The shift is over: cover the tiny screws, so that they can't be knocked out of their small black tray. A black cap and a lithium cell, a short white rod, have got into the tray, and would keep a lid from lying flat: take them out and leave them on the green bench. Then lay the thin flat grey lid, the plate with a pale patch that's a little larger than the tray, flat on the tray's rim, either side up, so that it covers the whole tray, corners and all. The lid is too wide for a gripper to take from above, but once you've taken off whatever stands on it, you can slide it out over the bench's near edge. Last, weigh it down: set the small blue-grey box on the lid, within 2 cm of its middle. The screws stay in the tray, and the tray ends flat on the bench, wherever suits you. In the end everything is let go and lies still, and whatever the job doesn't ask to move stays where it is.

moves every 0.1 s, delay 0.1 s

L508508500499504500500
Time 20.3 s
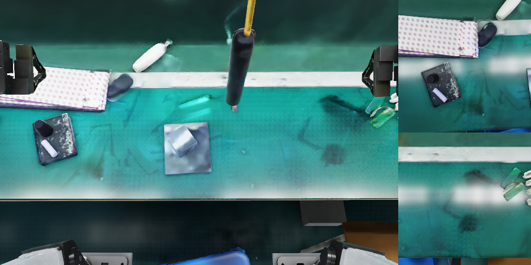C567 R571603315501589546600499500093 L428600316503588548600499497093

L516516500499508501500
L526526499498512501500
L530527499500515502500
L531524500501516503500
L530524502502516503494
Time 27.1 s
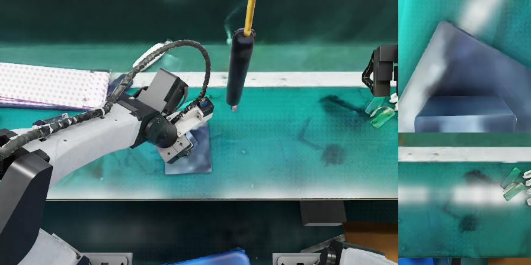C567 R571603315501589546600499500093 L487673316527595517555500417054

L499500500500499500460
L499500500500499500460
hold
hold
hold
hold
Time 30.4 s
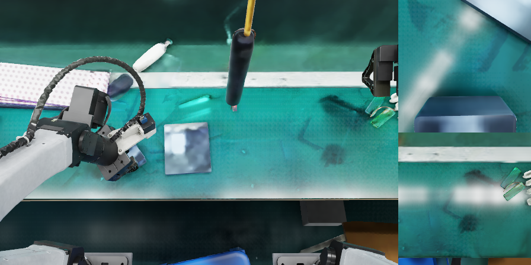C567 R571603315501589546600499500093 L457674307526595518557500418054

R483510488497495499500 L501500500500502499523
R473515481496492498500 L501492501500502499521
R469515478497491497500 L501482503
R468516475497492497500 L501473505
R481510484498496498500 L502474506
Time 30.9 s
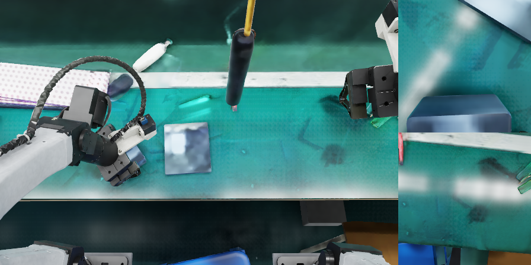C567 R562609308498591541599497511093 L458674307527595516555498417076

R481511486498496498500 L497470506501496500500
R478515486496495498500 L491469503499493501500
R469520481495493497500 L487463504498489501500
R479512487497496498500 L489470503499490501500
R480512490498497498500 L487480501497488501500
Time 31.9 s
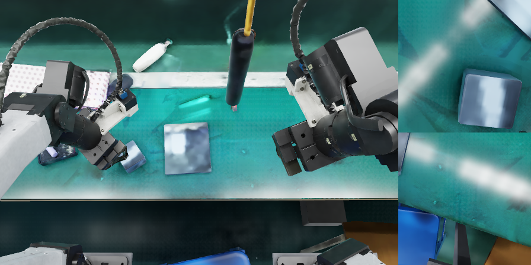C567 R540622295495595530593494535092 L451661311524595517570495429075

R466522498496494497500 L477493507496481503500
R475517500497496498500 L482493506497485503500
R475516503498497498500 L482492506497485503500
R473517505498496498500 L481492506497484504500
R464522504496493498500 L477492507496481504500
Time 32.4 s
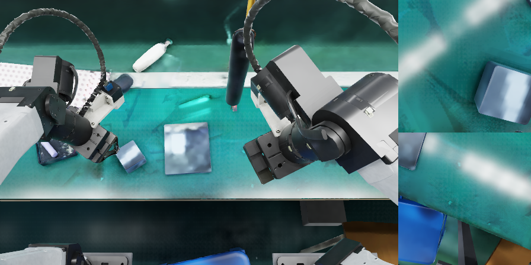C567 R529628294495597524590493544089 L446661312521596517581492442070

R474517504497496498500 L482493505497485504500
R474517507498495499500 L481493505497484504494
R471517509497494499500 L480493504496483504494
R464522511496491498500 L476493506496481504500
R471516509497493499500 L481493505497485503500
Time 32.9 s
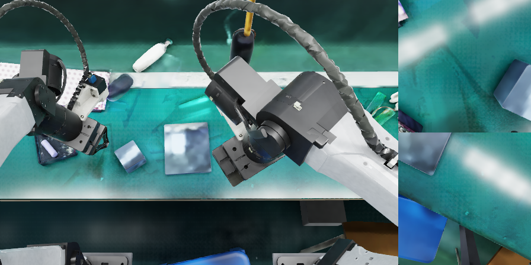C567 R518637295498598518585492553089 L440660314516597516590491458064

R469511513498492501500 L482493505497485503500
R467507517498491502500 L481493504496484504500
R460512521496488500500 L477492506495481504500
R470511515497490500500 L481493504496485504500
R472511516496490500495 L481493503496484504494
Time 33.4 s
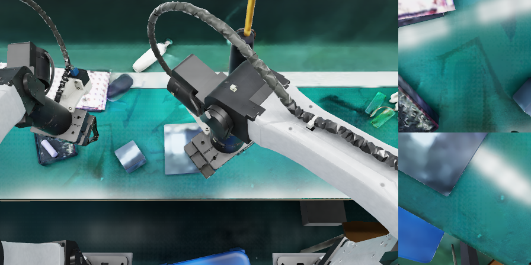C567 R507645301500599513579492560089 L433660317513598514596491475064

R472510518496489500495 L480493502496483504494
R466513525495488500500 L476492504495481504500
R476512517495490499500 L480493504496485504500
R478512517495490499500 L481493503496485504500
R476510520495489499500 L480493502495483504500
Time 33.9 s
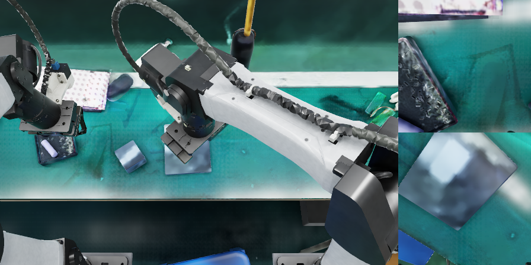C567 R496651308500600508572494569085 L428659318510599512599491492059

R471513526494488498500 L476492503495481504500
R481512516494491498500 L481493502496485504500
R487512511493491497500 L478493502495482504494
R490509509493492497500 L476493502494479504494
R490506510494493498500 L477492503495481504500
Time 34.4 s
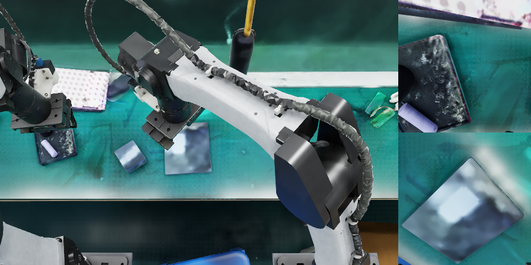C567 R486655317500600505563496577085 L422658320508599509599492510055

R497507504495496498500 L477492502494481505500
R504504496495498497500 L479492500494482505500
R505501495496499498500 L478493501494482504500
R504501496496499498500 L481494498495485504500
R503501497497499499500 L484494497495486504494
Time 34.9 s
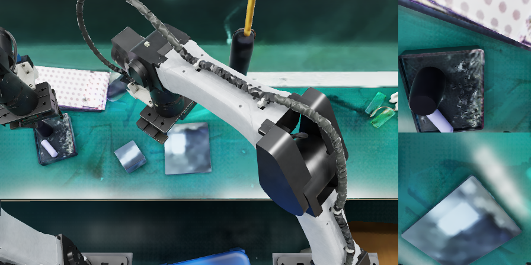C567 R483657319501600503560497580085 L414658323505600505595494530054

R502501498497499499500 L486494497495488504494
R502502499 L486493499495488504500
L485493499495489504500
L485493498495489504500
L486494497496490504500
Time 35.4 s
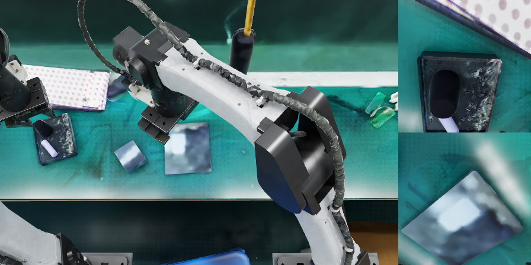C567 R484657318502600500560499580085 L411657324504600502591495541048

L489494496496492504500
L492495495497494504500
L494494496497496504500
L494494496497497504500
L494494496497497504500
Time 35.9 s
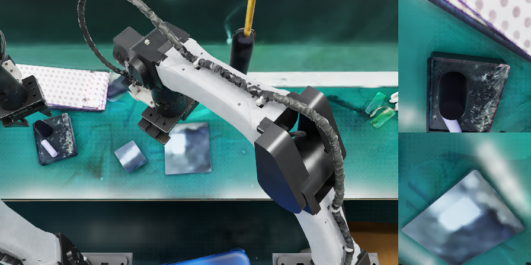C567 R484657318502600500560499580085 L409657324504600501589496546048

L494494497498497504500
L495495497498498503500
L497498497
L498498498
hold
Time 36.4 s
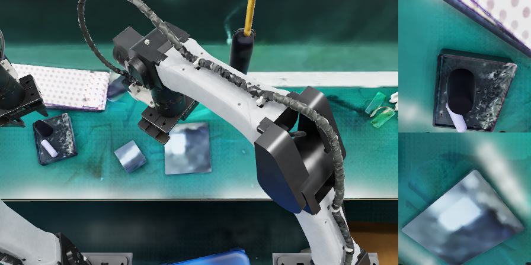C567 R484657318502600500560499580085 L408656323501600499588500548048

hold
hold
hold
R495508504
R492516508
R488528512
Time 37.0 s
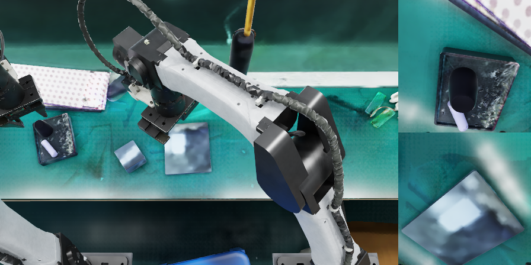C567 R484658319502600500560499580085 L408656323500600498587501548048

R488533512
R488531512
R489522511
R492516508503500502500
R495514505503500502500
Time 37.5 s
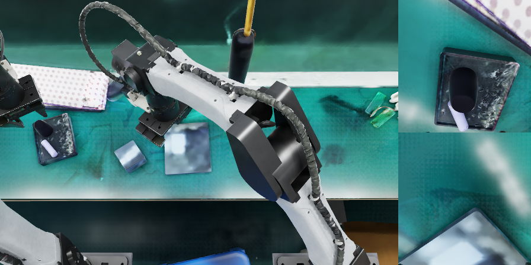C567 R481670322504600498560499580085 L408656323500600498587501549048

R498514502
R501515499
R501513499
R500512500
R501513499
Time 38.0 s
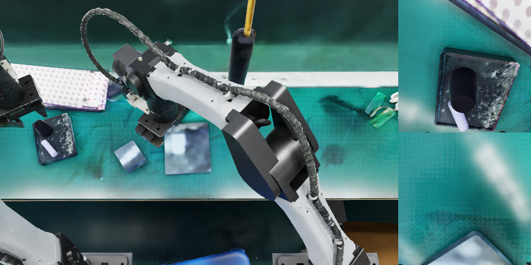C567 R479674323501600500560499580085 L408656323500600498587501549048

R502515498
R503516498
R503513497
R503510497
R503507497
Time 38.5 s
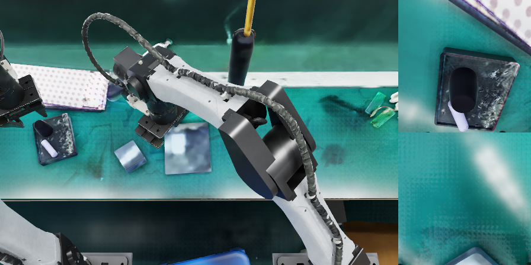C567 R479676324501600501560499580085 L408656323500600498587501549048

R504506497
R504506496
R504506496
R503505497
R503505497
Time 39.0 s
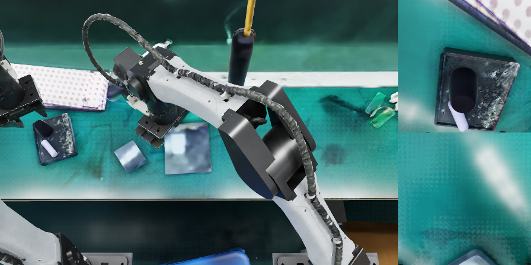C567 R479677324501600501560499580085 L408656323500600498587501549048

R508502493
R512500490
R518499486
R521498483
R524498482498500497500
R525498483498500498500
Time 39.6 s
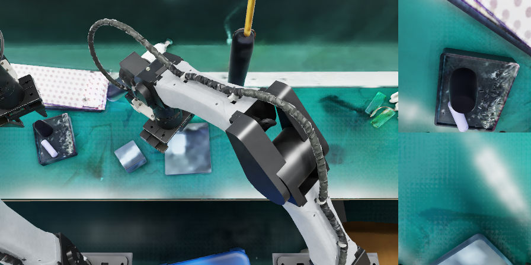C567 R482677321499600502560499580085 L408656323500600498587501549048

R525498483
R527498482498500498500
R526498483
R525498483
R526498483498500498500
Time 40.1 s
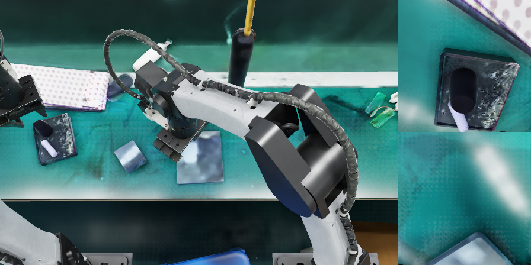C567 R489677316499600502560499580085 L408656323500600498587501549048

R526498483498500497500
R526498483498500497500
R526498483
R526497482
R526497482
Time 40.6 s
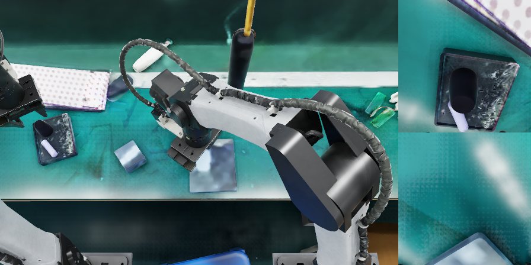C567 R497677311500600501560499580084 L408656323500600498587501549048

R526498482
R526498481
R521498486
R518497488
R517497489
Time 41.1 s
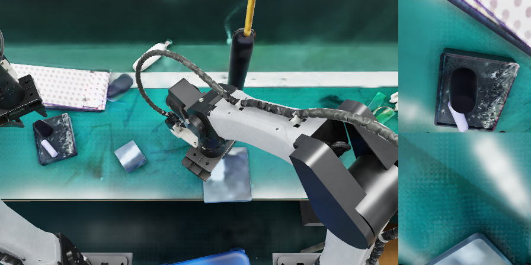C567 R504677306500600501560499580084 L408656323500600498587501549048

R518498488
R516498490
R514497491
R513497490
R515498489
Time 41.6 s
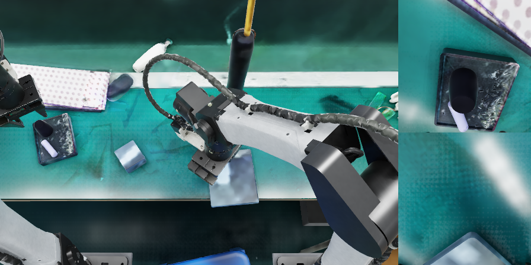C567 R507677304500600502560499580084 L408656323500600498587501549048

R516498488
R514497490
R512497491
R510497493
R509497494
